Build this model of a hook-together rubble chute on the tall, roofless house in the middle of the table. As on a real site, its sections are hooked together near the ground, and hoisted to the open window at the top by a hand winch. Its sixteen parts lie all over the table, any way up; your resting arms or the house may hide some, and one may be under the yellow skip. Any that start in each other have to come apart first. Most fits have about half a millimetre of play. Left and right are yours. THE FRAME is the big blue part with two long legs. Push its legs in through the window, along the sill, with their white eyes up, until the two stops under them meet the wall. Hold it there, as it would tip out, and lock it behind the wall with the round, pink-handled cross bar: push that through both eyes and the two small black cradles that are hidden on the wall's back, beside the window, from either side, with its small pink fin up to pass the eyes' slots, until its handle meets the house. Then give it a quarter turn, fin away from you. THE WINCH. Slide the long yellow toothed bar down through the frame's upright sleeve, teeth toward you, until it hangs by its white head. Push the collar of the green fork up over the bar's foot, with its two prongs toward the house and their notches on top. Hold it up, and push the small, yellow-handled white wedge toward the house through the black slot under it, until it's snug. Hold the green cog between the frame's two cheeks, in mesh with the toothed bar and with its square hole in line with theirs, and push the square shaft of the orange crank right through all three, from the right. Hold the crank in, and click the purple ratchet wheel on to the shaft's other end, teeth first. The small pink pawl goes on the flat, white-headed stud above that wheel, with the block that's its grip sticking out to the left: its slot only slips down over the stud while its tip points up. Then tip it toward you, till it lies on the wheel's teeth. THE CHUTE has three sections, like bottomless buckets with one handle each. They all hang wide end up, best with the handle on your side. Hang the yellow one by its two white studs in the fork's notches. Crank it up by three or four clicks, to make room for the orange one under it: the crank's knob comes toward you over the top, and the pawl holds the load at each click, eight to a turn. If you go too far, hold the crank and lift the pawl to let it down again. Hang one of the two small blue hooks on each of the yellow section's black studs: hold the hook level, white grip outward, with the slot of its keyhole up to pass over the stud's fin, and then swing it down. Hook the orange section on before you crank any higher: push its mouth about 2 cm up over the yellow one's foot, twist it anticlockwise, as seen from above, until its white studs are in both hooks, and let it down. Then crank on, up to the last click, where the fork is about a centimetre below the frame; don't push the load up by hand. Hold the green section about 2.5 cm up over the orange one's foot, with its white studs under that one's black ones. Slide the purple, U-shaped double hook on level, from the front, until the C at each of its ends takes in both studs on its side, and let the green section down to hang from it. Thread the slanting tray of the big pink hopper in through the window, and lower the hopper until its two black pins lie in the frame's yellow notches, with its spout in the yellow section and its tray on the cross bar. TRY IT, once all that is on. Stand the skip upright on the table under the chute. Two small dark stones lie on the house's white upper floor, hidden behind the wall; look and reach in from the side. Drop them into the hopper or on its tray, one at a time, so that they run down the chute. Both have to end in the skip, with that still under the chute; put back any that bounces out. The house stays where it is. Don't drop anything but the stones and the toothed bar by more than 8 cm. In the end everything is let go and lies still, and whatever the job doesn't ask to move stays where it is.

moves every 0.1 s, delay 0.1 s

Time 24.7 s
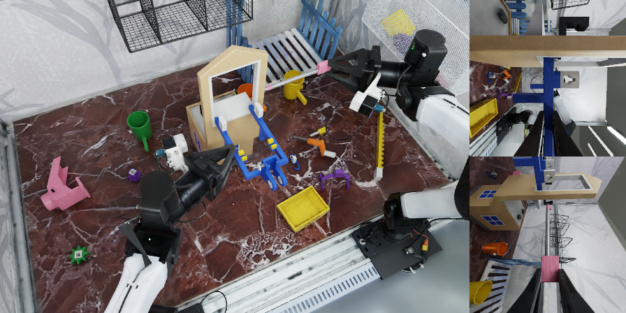C559 R548642389401501516499400499025 L495649340568501573500400501013

L496497510
L496497511
L496497510
L496497510
L496497510
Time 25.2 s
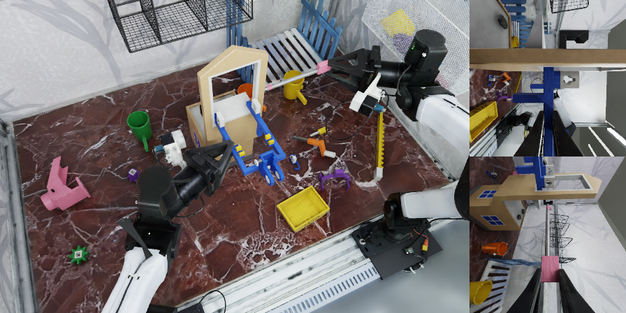C559 R548642389401501516499400499026 L494649343568500573500400501013

L496497510
L495497511
L495498511
L496499509
L498498507
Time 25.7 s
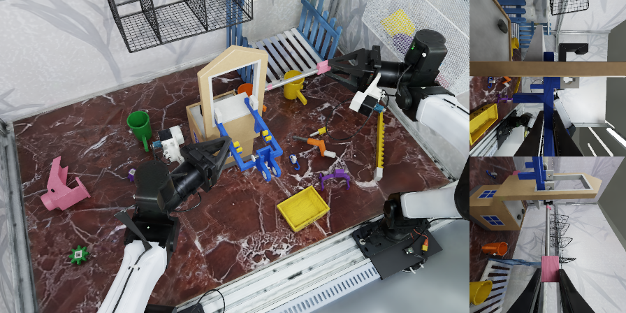C559 R548642389401501516499400499026 L492649345569500573500400500013

L498498506
L499498506
L499498505
L498498505
L499498504
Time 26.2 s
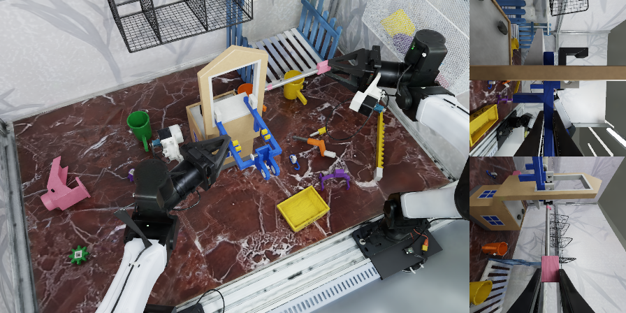C559 R548642389401501516499400499026 L492649346568500573500400500013

L500498502
L500499501
hold
L500499501
L500498502
L499499503
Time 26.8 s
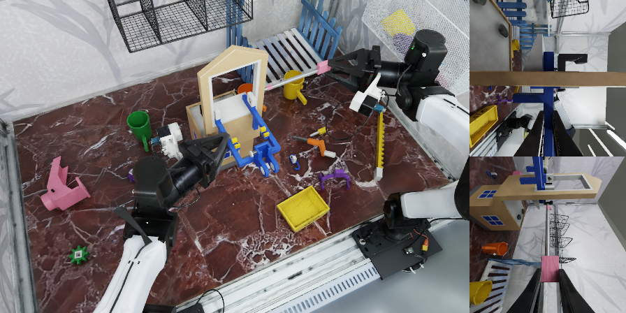C559 R548642389401501516499400499026 L491648347568501573500400501013

L499501504
L499501504
L499502504
L498503505
L498504506
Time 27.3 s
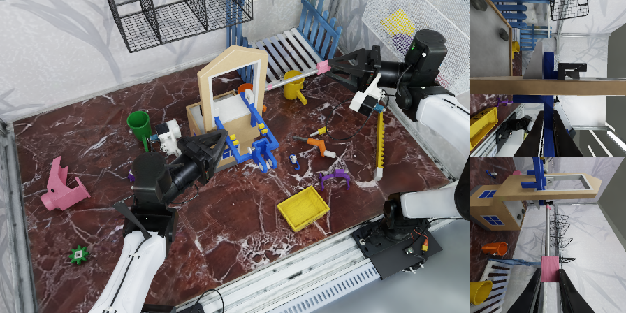C559 R548642389401501516499400499026 L491648349568501574500400501013

L498503504
L500503501
L501503500
L500503500
L500503500
L500503500
L500503500
L500503500
L500503500
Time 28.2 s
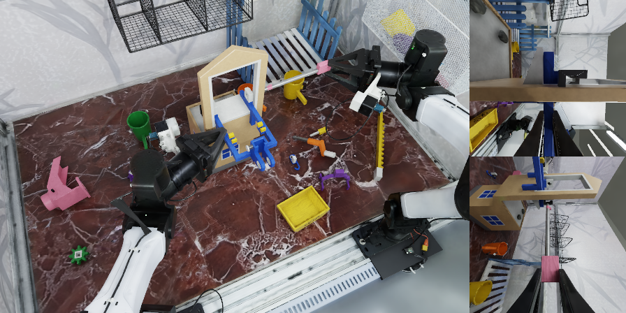C559 R548642389401501516499400499026 L490649350568500573500400501013

L500503500
L501503500
L501503500
L500503500
L500503500
R499501497500500501490 L500503500
R498502495500501503490 L500502500
R498503495 L499502500
R499503495 L500503500
R499499497 L500503500
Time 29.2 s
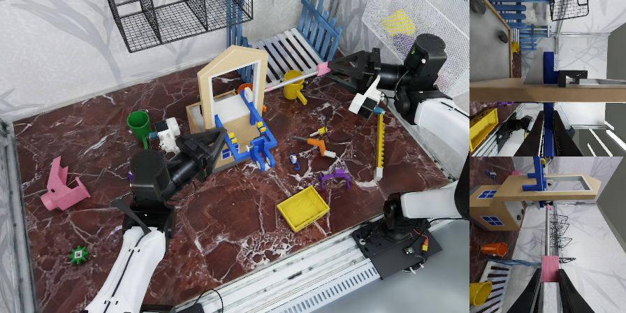C559 R548643388401500516500400499025 L490649350569500573500400501013

R499499497 L500503500
R499501497 L500503500
R499502497 L500502500
R499502498 L500502500
R499502499 L499502500
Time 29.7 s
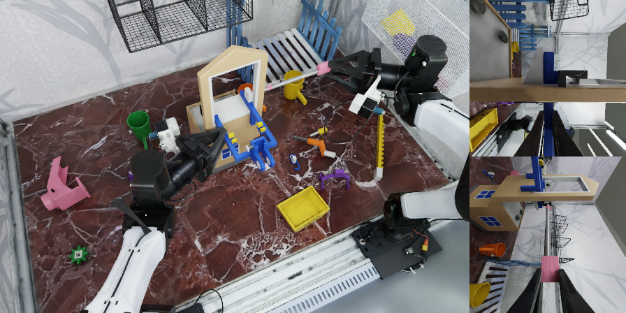C559 R548642388401499516501400498026 L490649350569500573500400501013

L500502500
L500502500
L500502500
L499502500
L499502500
R499501500499500499490 L500502500
R498502501 L500502500
R498502501 L500502500
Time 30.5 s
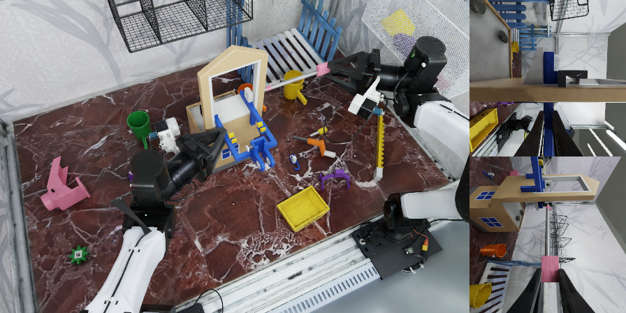C559 R547643387401499517501400500026 L490649350569500573500400501013

R498500501 L499502500
R498498501 L500502500
R497497500 L500502500
R497497500 L500502500
R497497500 L499502500
